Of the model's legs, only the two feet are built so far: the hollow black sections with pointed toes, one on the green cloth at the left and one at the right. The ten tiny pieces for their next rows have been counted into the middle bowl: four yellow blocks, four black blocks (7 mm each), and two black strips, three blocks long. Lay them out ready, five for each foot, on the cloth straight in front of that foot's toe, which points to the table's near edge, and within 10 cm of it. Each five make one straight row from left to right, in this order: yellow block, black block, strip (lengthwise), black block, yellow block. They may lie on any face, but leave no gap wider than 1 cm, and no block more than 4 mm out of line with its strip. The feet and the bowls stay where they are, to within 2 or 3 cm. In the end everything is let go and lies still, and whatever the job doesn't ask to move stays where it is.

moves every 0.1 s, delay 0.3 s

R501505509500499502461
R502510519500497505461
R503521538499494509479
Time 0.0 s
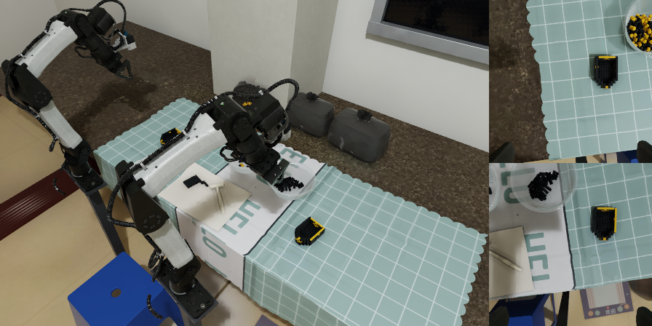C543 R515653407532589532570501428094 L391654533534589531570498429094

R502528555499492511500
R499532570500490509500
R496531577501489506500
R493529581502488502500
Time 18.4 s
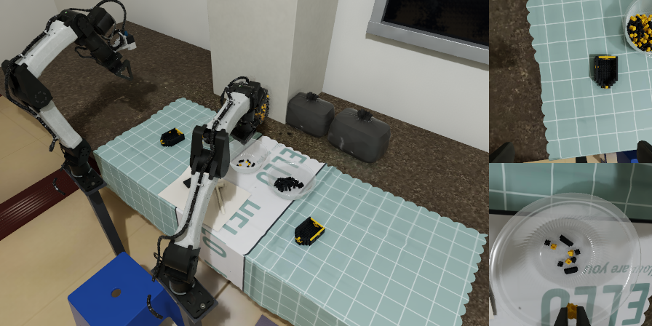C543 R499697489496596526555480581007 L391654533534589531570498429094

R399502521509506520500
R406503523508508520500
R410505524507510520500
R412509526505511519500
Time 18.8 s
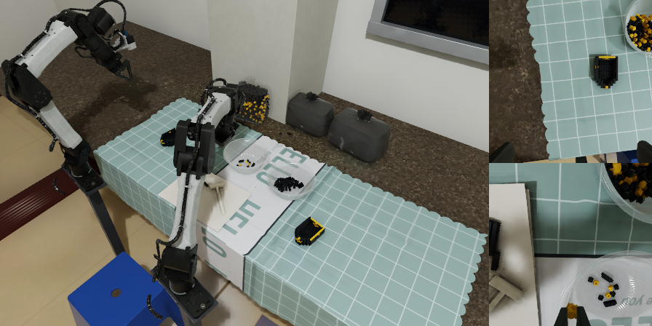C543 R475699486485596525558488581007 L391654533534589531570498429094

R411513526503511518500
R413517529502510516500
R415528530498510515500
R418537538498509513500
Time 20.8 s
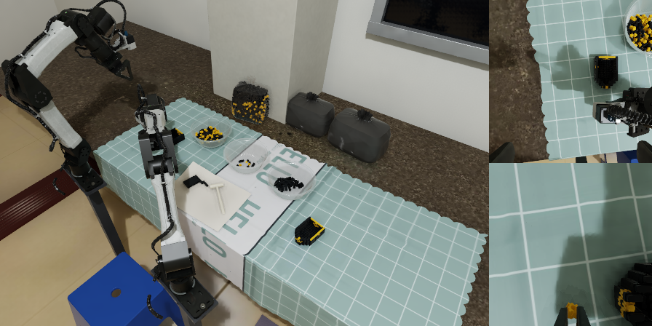C543 R406719514467586539574498568007 L391654533534589531570498429094

R488512507502500503500
R488512507502500503500
R487512507502500503500
R488512507502500503500
R488511506502500502500
R489508506502500502500
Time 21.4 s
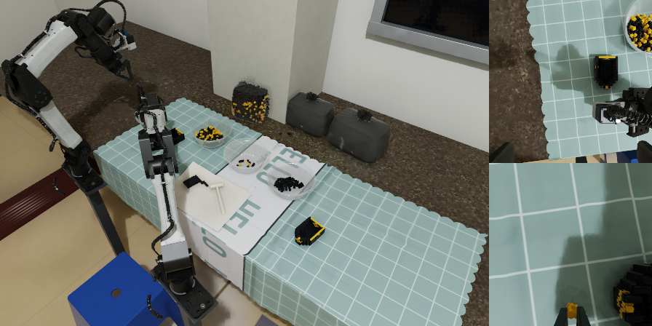C543 R406719515466586539574498567007 L391654533534589531570498429094

R490507506502500502500
R491507506502500502500
R491507506502500502500
R491507506502500502500
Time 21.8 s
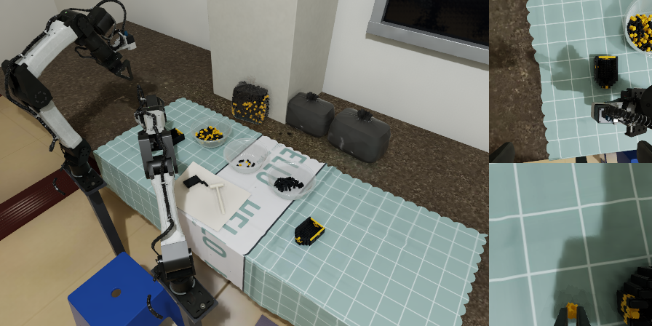C543 R405720515466586539574498567007 L391654533534589531570498429094

R491507506502500502500
R491507506502500502500
R492506505
R494502504
R497498504
R499496503
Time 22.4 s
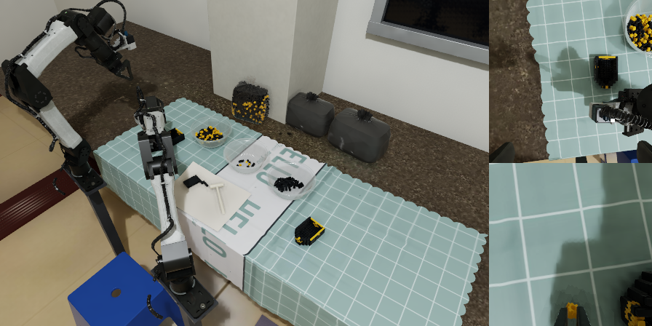C543 R404722515466585539574499567007 L391654533534589531570498429094

R500497502
hold
R502500502501501500500
R504501505502502499500
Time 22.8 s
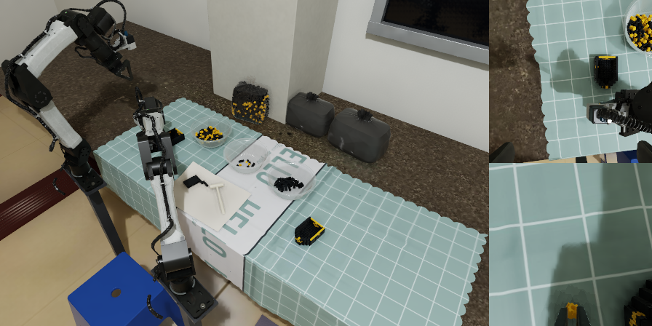C543 R403722516465585540574498567007 L391654533534589531570498429094

R506502507503503498500
R508504507503503497500
R507505505501503497500
R507509501499502498500
R506512499498502498500
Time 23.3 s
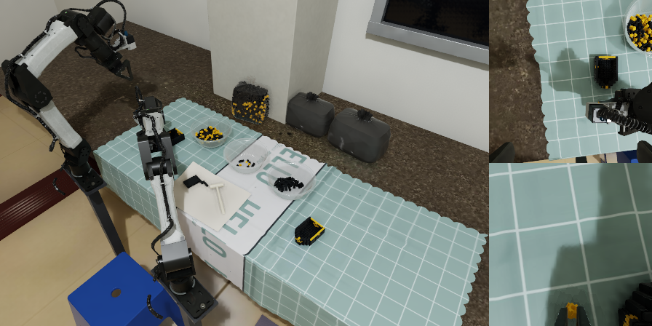C543 R403721518466584543575496566007 L391654533534589531570498429094

R505512498
R505512497497501498500
R505515495496500498500
R506516493495500498500
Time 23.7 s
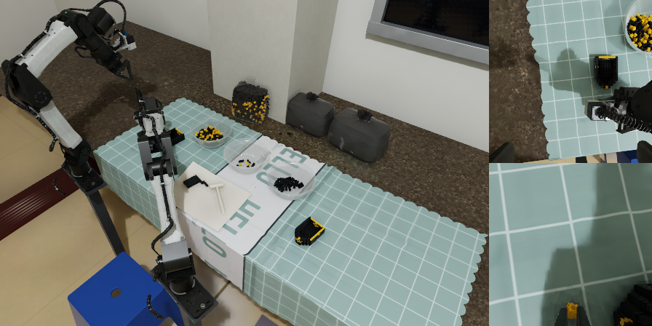C543 R404722519468584544576495565007 L391654533534589531570498429094

R506514492495500498500
R506512492495500498500
R506511492496500498500
R506513492495500498500
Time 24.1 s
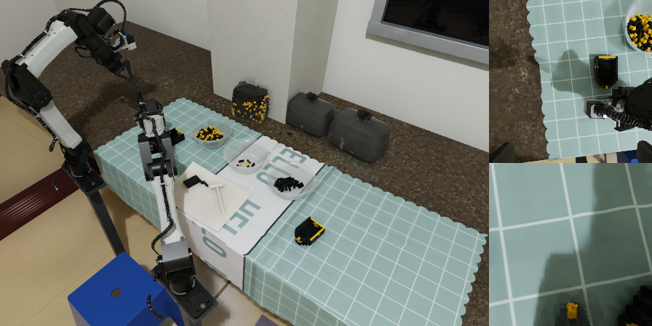C543 R404725519468584543576495565007 L391654533534589531570498429094

R506515491495500498500
R506518491494500498500
R506519491494500498500
R506521490494500497500
R506519490494500497500
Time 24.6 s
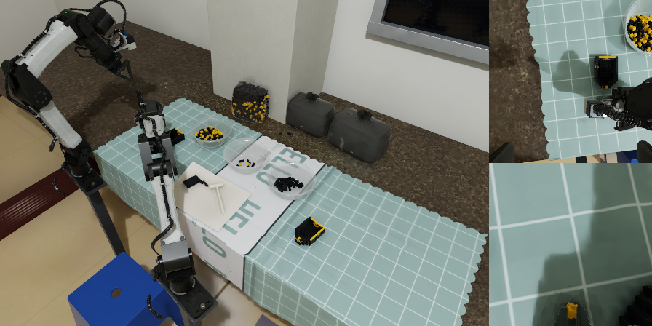C543 R404726519468584543576495565007 L391654533534589531570498429094

R500500500500500500500
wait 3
R500501500500500500514
R500501500500500500512
R500501500500500500507
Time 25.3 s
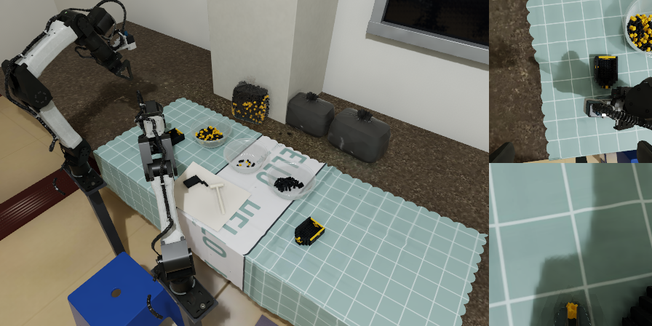C543 R404727519468585543576496565007 L391654533534589531570498429094

hold
hold
hold
R500492501501500500500
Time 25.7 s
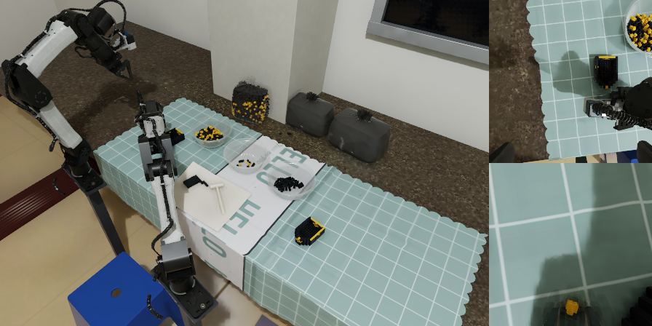C543 R404727519468585543576495565019 L391654533534589531570498429094

R500482502503500501500
R502467502505501501500
R505452503508502502500
R518448495507505501500
R530443489506509499500
R544445484505514498500
R554451482504518497500
R572461476501526495500
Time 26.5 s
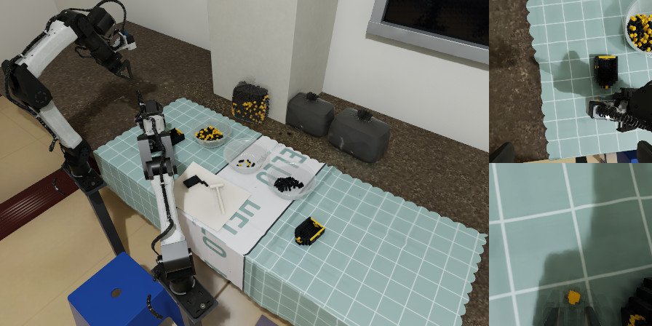C543 R405724516469585543577495564019 L391654533534589531570498429094

R584466472500532494500
R591468467498539494500
R593467464498543494500
R593467463496547494500
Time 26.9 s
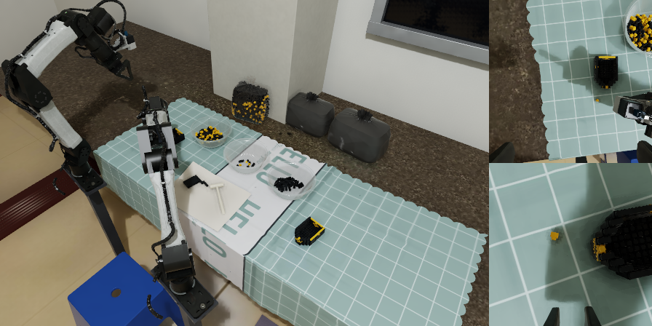C543 R418716507480587545586494551019 L391654533534589531570498429094

R594470459493549495500
R595476454490550496500
R595480448487551496500
R593480446485549497500
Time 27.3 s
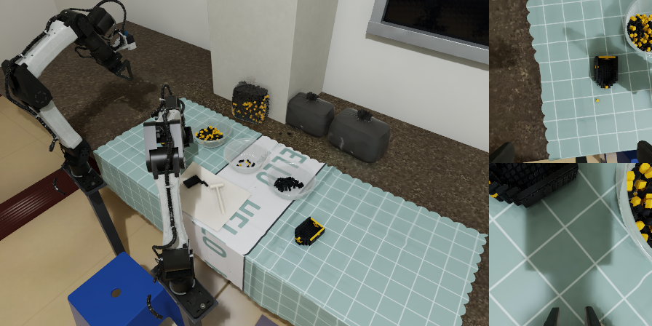C543 R444710499502589545599490514019 L391654533534589531570498429094

R590476449486548497500
R586476452486544498500
R582487449483541499500
R572504463486534501500
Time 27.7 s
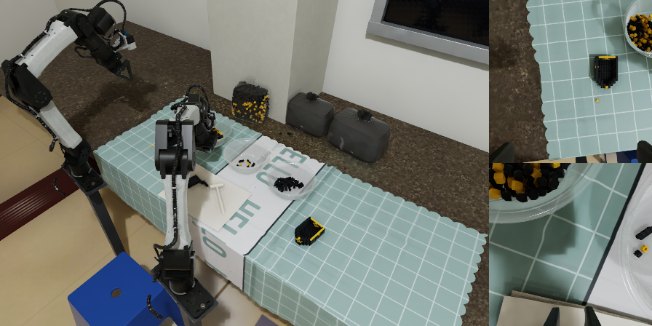C543 R471707489522593530594488467019 L391654533534589531570498429094

R563513478491527502500
R543523494495519503500
R528530503497513503500
R512535502496509505500
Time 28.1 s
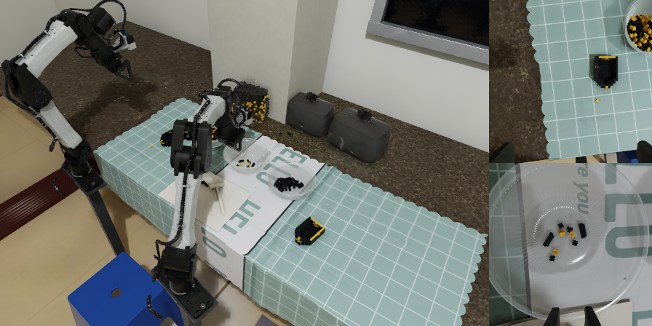C543 R497702484530594515574487434019 L391654533534589531570498429094

R503537500495507506500
R500530498496506506500
R500522499498506506500
R502510497500504504500
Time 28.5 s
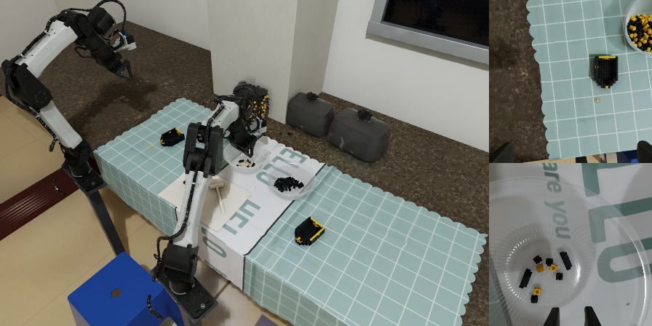C543 R505713486529595510565488425019 L391654533534589531570498429094

R503502496500503503500
R504498494
R504498491498502501500
R505498491498502501500
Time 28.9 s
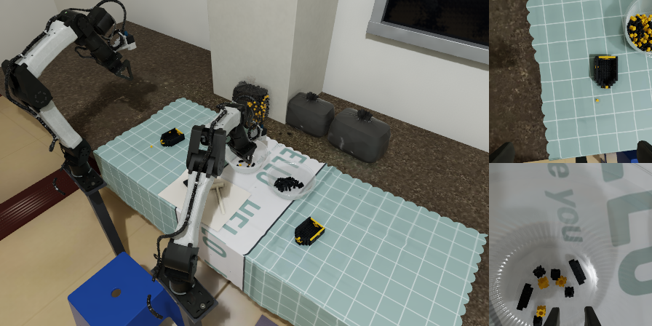C543 R504721488525597508563490423019 L391654533534589531570498429094

R505498491498502501500
R505498490498502501500
R504498490497502501500
R504498490497502501500
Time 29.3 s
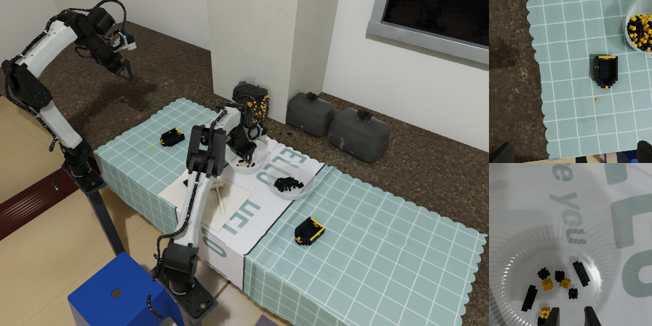C543 R504721489524597509563491423019 L391654533534589531570498429094

R504498489497502501500
R504498489497502501500
R504498489497501501500
R504498489497501501500
R504498489497501501500
R504498489497501501500
R504498489497501501500
R504498490497501501500
R504498490497501501500
R502498492
R500498493
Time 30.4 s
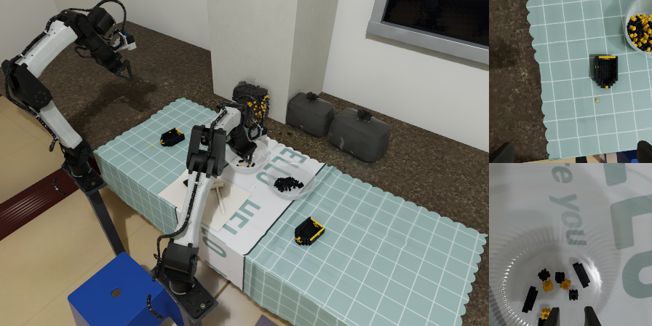C543 R504721489524597509562491422019 L391654533534589531570498429094

R499498493
R499498493
R499498493
R499498493
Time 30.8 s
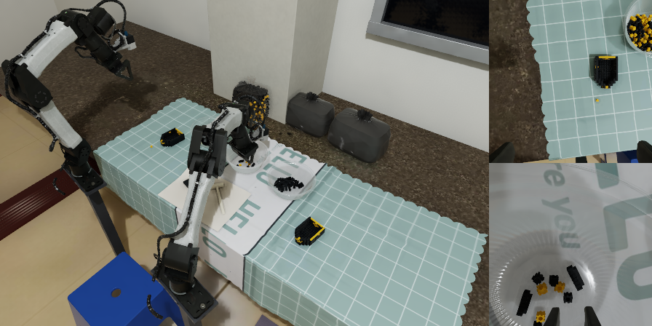C543 R505721488524597508561491422019 L391654533534589531570498429094

R499498494
R498500496499501501500
R497501499500501502500
R496503501501502503500
R495504503502502503500
R496507502501502503500
R497510501
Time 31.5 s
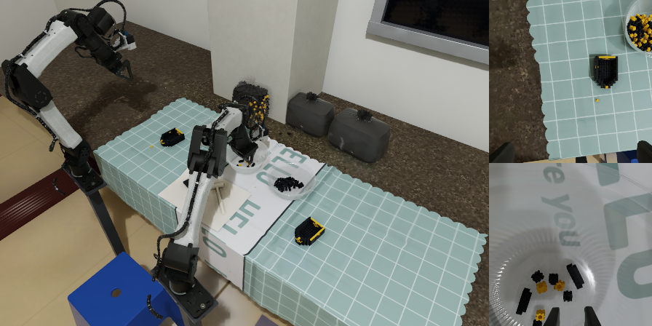C543 R505721488523597508561492422019 L391654533534589531570498429094

R498512499498501501500
R499514498497501501500
R498516497497501501500
R498518496496501501500
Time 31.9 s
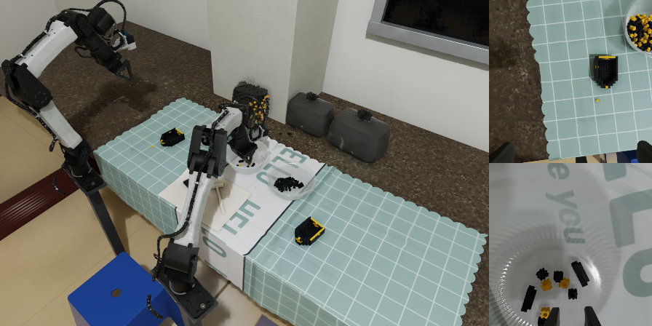C543 R504721488521597509561494421019 L391654533534589531570498429094

R498517497496501501500
R498518495496501501500
R498518496496501501500
R498516496497500501500
